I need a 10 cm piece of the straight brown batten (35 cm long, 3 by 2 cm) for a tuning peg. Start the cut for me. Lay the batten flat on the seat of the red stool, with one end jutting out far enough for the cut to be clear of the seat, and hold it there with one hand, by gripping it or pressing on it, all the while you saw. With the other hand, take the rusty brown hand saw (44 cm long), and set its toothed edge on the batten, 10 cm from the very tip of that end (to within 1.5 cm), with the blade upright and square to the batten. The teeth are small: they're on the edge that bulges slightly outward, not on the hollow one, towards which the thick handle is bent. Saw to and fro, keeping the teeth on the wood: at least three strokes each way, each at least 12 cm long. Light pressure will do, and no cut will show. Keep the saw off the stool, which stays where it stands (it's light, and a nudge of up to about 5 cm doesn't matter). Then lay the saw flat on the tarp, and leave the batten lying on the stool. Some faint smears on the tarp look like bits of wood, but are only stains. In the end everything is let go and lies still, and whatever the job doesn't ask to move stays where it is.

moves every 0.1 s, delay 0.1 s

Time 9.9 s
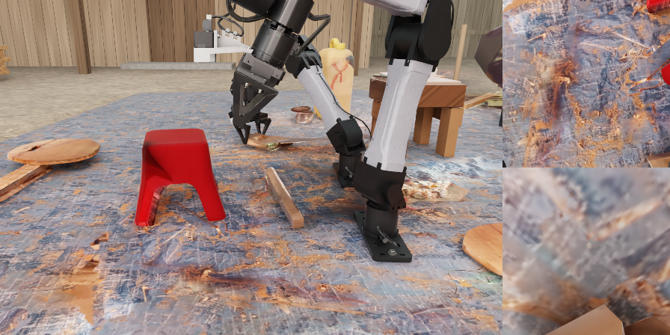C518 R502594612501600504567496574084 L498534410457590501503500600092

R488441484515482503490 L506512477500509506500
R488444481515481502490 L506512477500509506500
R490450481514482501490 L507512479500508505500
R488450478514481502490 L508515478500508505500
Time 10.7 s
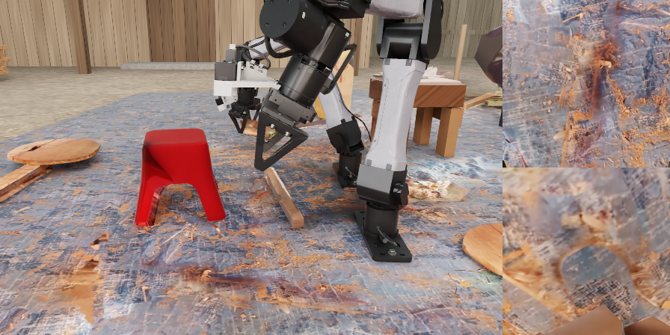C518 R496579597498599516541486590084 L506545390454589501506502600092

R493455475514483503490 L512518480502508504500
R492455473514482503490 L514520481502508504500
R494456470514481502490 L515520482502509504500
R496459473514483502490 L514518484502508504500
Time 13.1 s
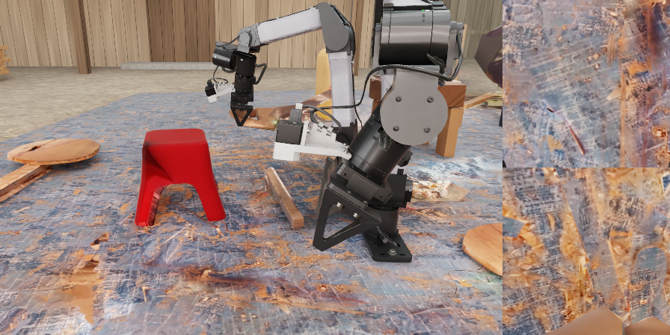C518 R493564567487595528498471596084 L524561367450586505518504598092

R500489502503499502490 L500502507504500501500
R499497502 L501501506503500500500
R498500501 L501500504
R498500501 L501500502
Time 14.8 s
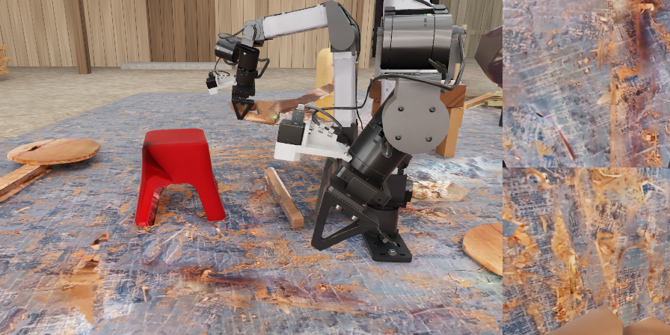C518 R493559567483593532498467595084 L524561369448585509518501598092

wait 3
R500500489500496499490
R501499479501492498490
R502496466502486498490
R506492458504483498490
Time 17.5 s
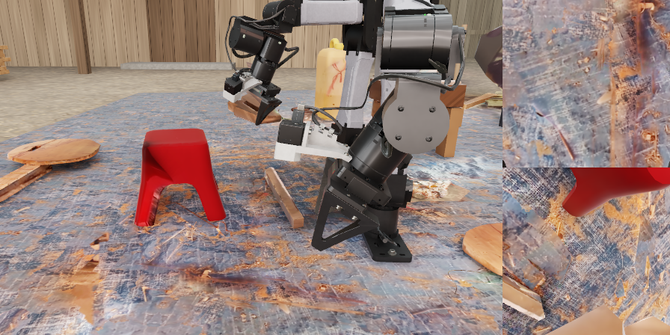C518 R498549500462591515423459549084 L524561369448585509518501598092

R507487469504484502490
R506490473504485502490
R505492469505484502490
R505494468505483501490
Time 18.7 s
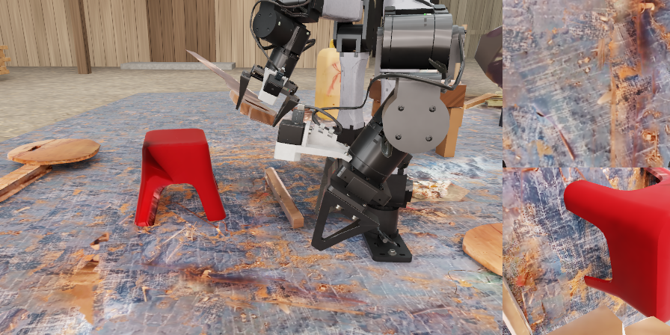C518 R505544466457590499410457500084 L524561369448585509518501598092

R504496466505482503490
R503495472504485503490
R504496468504482503490
R505496467504481503490
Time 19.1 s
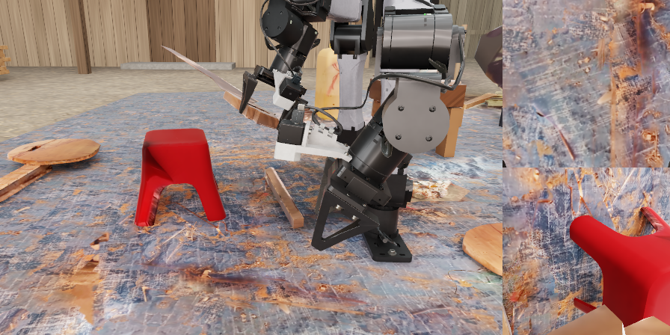C518 R507544455457590495412457482084 L524561369448585509518501598092

R503496472503484502490
R506498468503482502490
R507500465504480501490
R506499472503484501490
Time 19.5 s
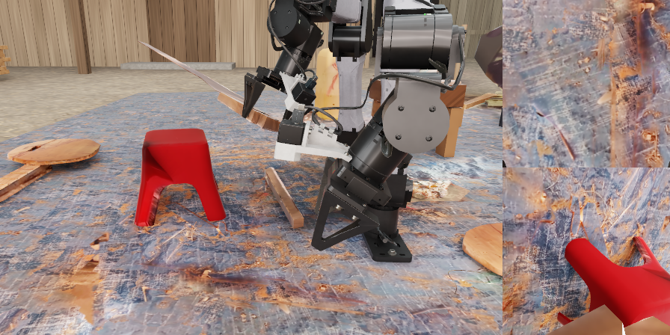C518 R508544446457590491417457466084 L524561369448585509518501598092

R508501467503482500490
R509504466503480500490
R509505460504476499490
R511509457504474499490
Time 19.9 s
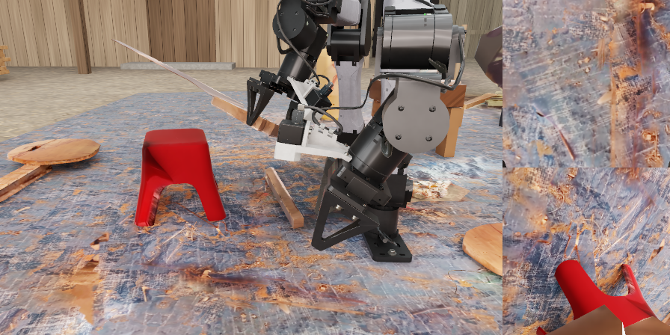C518 R510545436459590488424459449084 L524561369448585509518501598092

R511513458505473498490
R511516461505473497490
R509519464505474496490
R509521467505474495490
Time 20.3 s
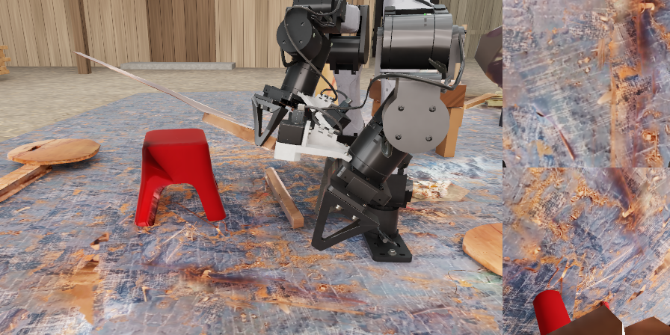C518 R513551424465592484439465429084 L524561369448585509518501598092

R508527471506474494490
R508531474506474493490
R507536478506475492490
R506539482506476491490
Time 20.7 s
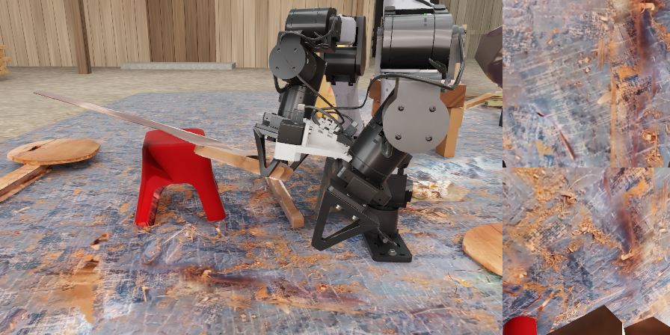C518 R514561416474595485456474414084 L524561369448585509518501598092

R505527487503482493490
R503527490502486493490
R501529492501489492490
R499532492501491492490
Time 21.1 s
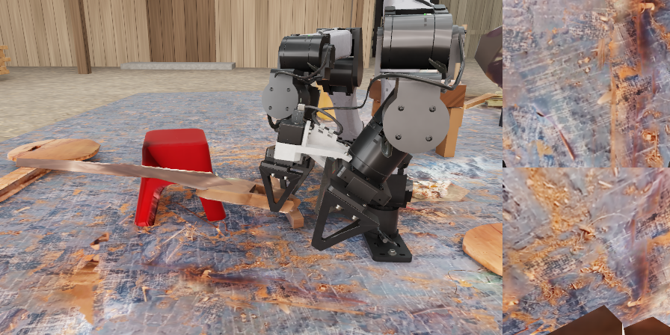C518 R516573413484598489471485406084 L524561369448585509518501598092

R497538494502495491490
R497537495501498492490
R498531496500500492490
R498524495499501493490
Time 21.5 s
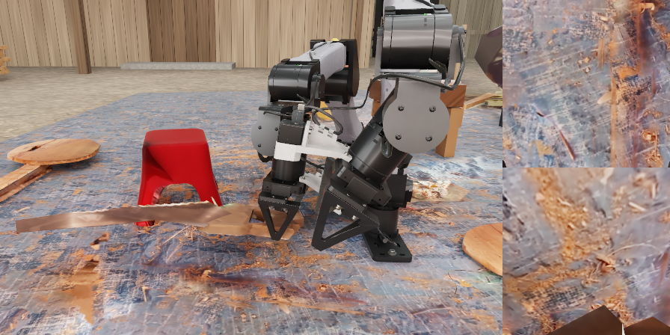C518 R516585413492600496475494403084 L524561369448585509518501598092

R499520496499501494490
R500517497499501495490
R500513497499501495490
R500509497499501496490
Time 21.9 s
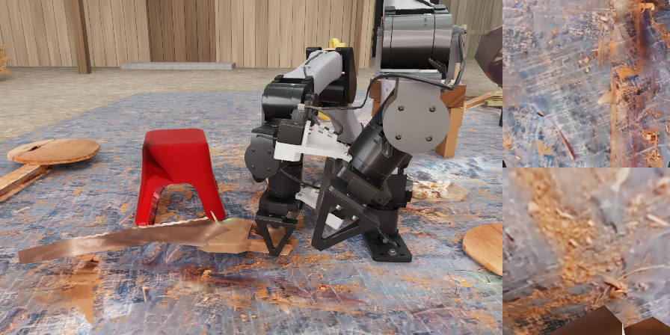C518 R516591413495600498475497403084 L524561369448585509518501598092

R500510498499501496490
R500510500499501496490
R500510501499502496490
R500511501500502495490
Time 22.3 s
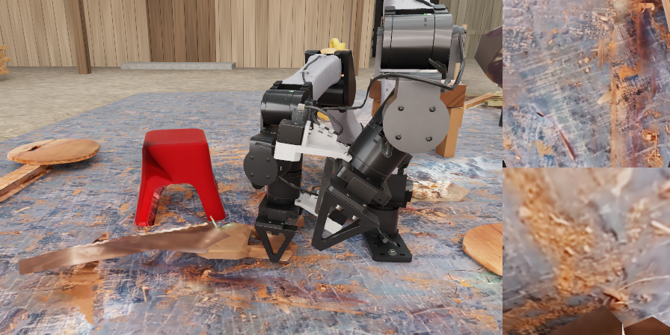C518 R515594413496600499476498403084 L524561369448585509518501598092

R501511502500502495490
R502510502500502495490
R502505501499501496490
R502502500499501496490
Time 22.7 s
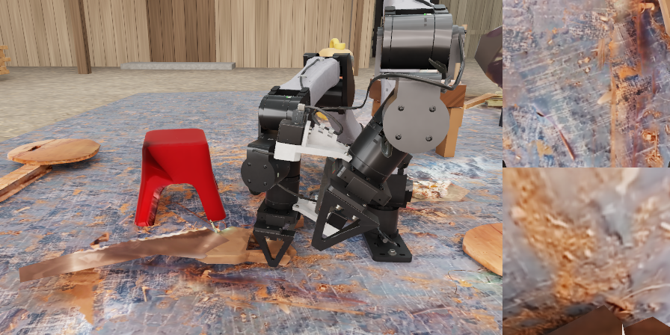C518 R515596413497600500475499403084 L524561369448585509518501598092

R502502500499501496490
R502502500499502496490
R501502500499501497490
hold
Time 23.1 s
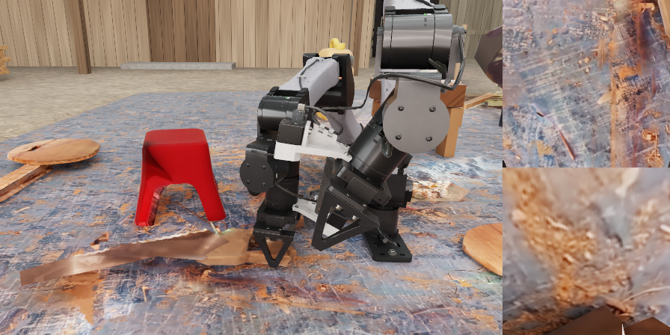C518 R515596413498600499475499403084 L524561369448585509518501598092

hold
hold
hold
hold
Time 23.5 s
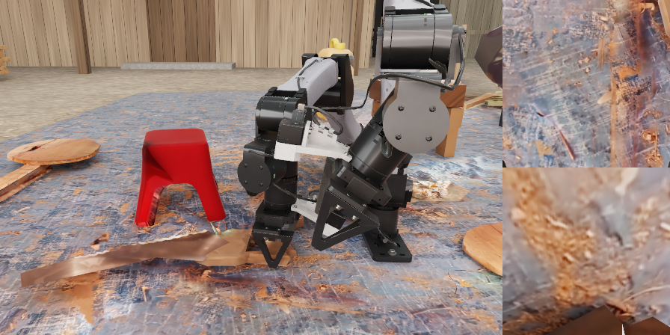C518 R515596413499600499474499403084 L524561369448585509518501598092

hold
hold
R500500500500500500514
R500500500500500500509
R501496500500500500509
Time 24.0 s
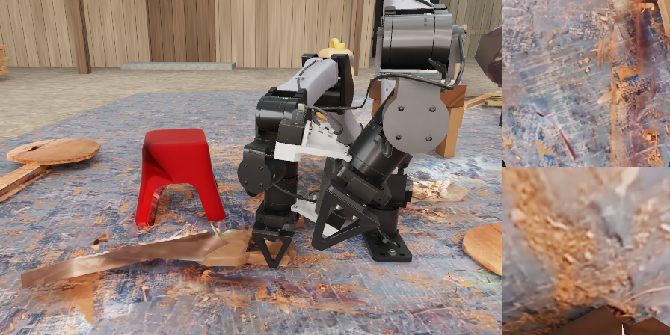C518 R515596413499600499474498403087 L524561369448585509518501598092

R503493502
R507483503
R509474503
R510476508502505495500
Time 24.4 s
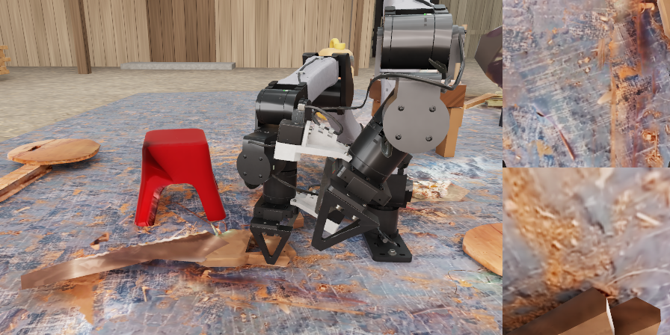C518 R514592411498600496474496403092 L524561369448585509518501598092

R510484514502511491500
R514491527502516486491
R515490534500520482491
R514483543497522481490 L499502504500501498500
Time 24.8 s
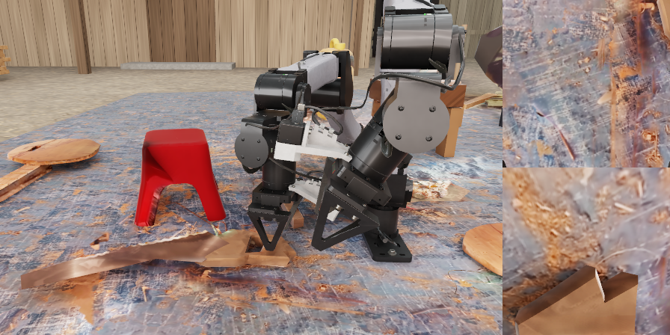C518 R515588414502600496467497406086 L524561369448585509518501598092

R510472540492523484494 L499503509500501497500
R510473525491517489500 L499503509500501497500
R511476523490515490494 L498505517500501496500
R513482526490514490495 L498507525500501496500
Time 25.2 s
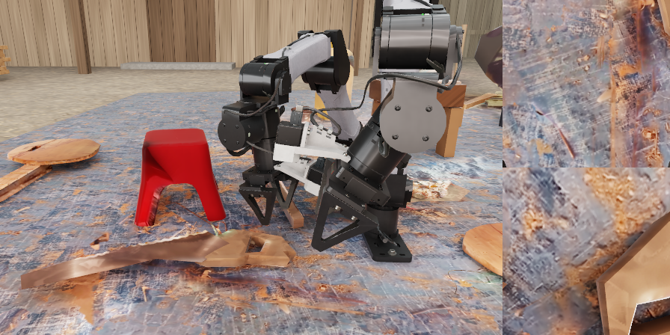C518 R514583427513599492448500415076 L524562369450586509519501598092

R516487531492514488500 L498507528499501496500
R512484534490515489494 L499505528498500496500
R509481534489515491494 L498505526498500497500
R512483536489515490500 L499507526499500497500
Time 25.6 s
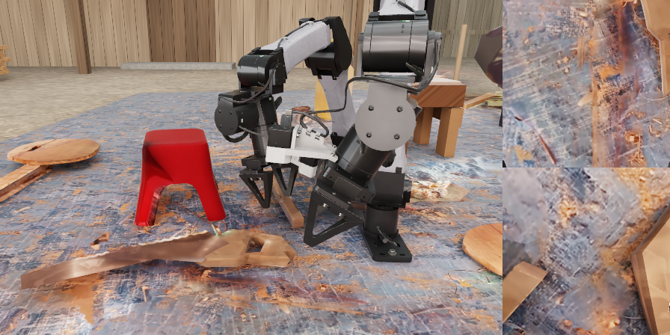C518 R516580438519597485437500423069 L523564376453588510521500598092

R512482536489514491495 L499508527499499497500
R513484537488514490495 L499508526499499497500
R514485538488514490500 L498507527498499497500
R515486538488514490494 L498508526498499497500
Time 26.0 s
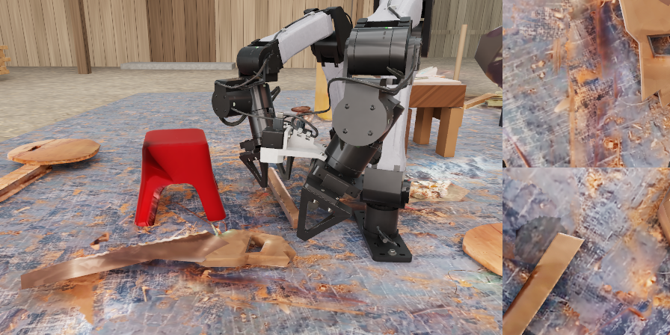C518 R516575452522594474425499434063 L522566384456589511523499597092

R515486537487513491494 L499509526498499497500
R516487535487512491500 L499509525499498497500
R516488535487512492500 L499510525499498497500
R517488536486512492500 L499511527498498497500
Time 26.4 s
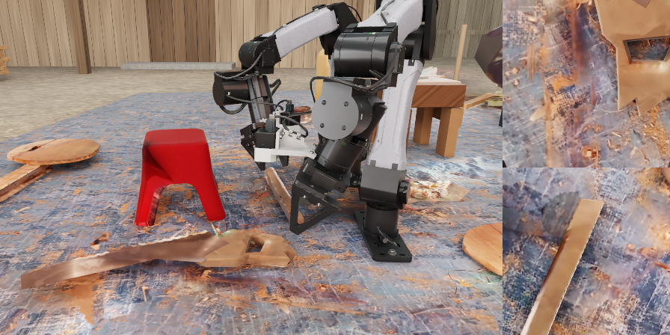C518 R515571466521590463415498448057 L520568392459590511524500597092

R518490530487510492500 L500510524498498498500
R519490528486511491500 L499511525498498497500
R522491525485511491500 L499511524498498497500
R524493521487509490500 L499511521498498497500
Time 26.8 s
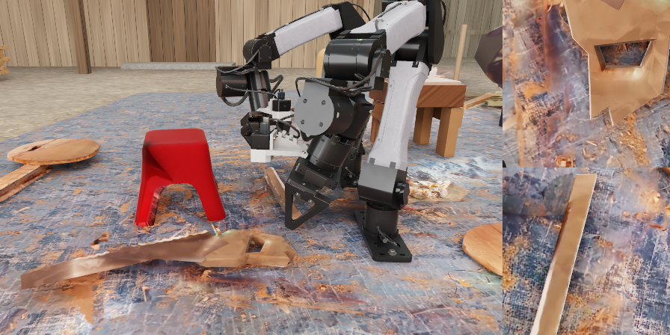C518 R514569478516586451407496462057 L520571401462592511526499597092

R524492514487508491500 L501511518498497498500
R523493507487507492500 L501510515498496498500
R523494505487507492500 L500511515498497498500
R521495504488507492500 L500510513498497498500
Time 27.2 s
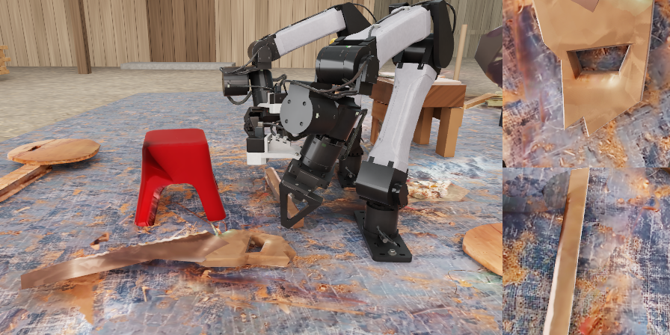C518 R515567486512581443404495474057 L519573407465593511527498596092

R520495500489505493500 L500508509498497499500
R521496497490504493500 L501508506498498499500
R520496495490503494500 L501508505497498499500
R519496495490504494500 L502509506497499498500
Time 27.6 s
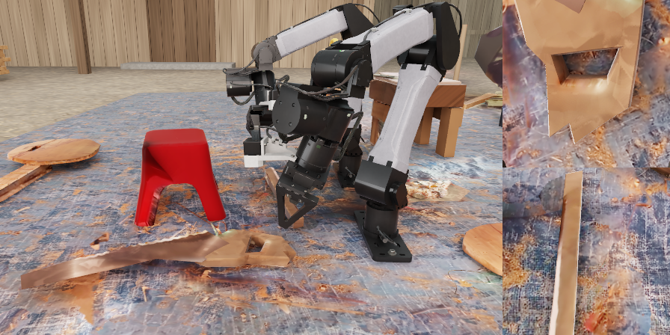C518 R515567488509578438402496480057 L518575411467594511526498597092

R518497495490505494500 L502510507497499498500
R517497495491505494500 L502509505497499499500
R516497494492503495500 L502507503
R514497493493502496500 L502504501
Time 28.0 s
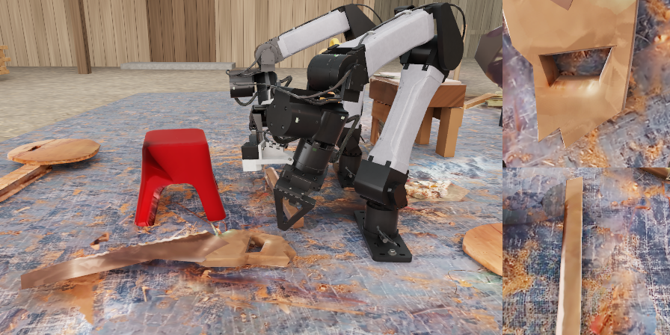C518 R516566489508575435401496483057 L518577413469595511527498596092

R514498493493502496500 L501503500
R513498494494502496500 L502503501
R510498495495502496500 L502503501
R505497496496501497500 L502503501
